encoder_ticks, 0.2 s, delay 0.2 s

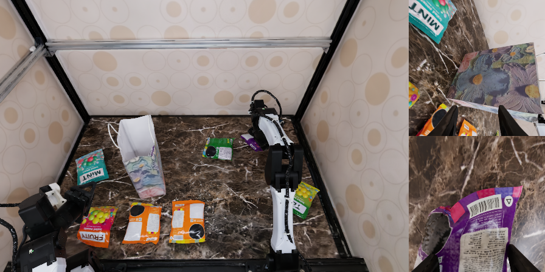R joints 2 137 123 -63 17 64, 520 -338 65, 22 -28 -93, -89 -45 -8, 75. L joints 27 24 32 -41 33 -54, 212 307 204, 88 -18 -44, 36 -37 86, 46. Camera -129 -57 884, 64 -1 -77, -1 -100 0
2066,3605,3450,1329,2240,2772,75,2357,2320,2415,1581,2421,1434,46

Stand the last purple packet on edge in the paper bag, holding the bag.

2076,3544,3480,1255,2190,2674,71,2166,2249,2459,1484,2418,1342,53
